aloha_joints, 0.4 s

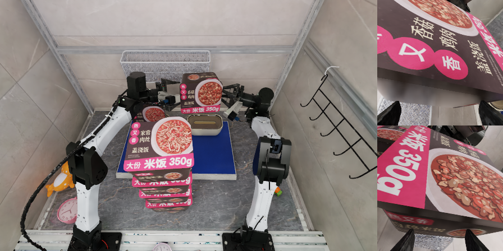R joints -7 123 99 52 -80 -78, 523 -210 343, 29 95 8, -26 -1 97, 58. L joints -22 122 122 -14 43 74, 514 -21 351, 41 -89 -18, -48 -4 -88, 88. Camera -110 -73 875, 64 1 -77, 1 -100 0
[-0.379, 2.132, 2.131, -0.242, 0.747, 1.294, 0.93, -0.128, 2.150, 1.732, 0.903, -1.394, -1.364, 0.62]

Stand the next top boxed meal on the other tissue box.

[-0.481, 2.199, 2.075, -0.063, 0.658, 1.327, 0.93, -0.105, 2.253, 1.680, 1.163, -1.366, -1.339, 0.62]
